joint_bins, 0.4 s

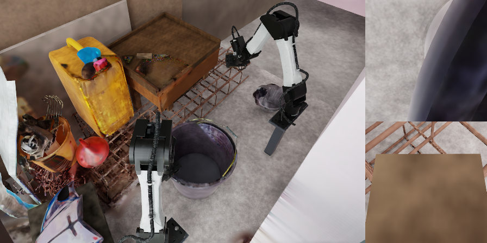R joints -16 127 57 20 18 18, 441 -580 277, 52 -46 -72, -65 -76 2, 71. L joints -48 118 45 -5 5 -42, 205 155 227, 7 -20 -98, -11 -98 19, 22. Camera -176 461 1188, 44 -44 -78, -71 -71 0

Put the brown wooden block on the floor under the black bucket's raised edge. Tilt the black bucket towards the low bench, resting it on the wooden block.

125 94 90 131 109 107 137 128 128 128 128 128 128 0
